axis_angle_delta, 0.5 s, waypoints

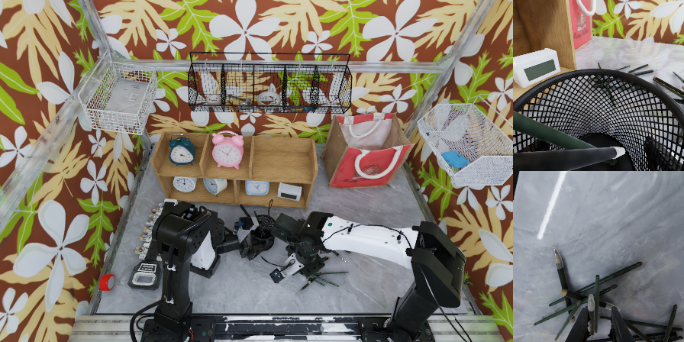R 167 -49 59, 0 -1 -100, 85 53 -1, 21. L 282 66 46, 34 -92 -19, -94 -35 1, 83. Camera -124 97 872, 64 -1 -77, 0 -100 1

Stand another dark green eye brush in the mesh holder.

right position: -0.6 1.2 -1.3; rotation: -0.04 0.14 -0.99 1.8; gripper: 2.0
left position: 0.0 0.0 0.0; rotation: -0.22 0.20 -0.95 0.1; gripper: 7.8
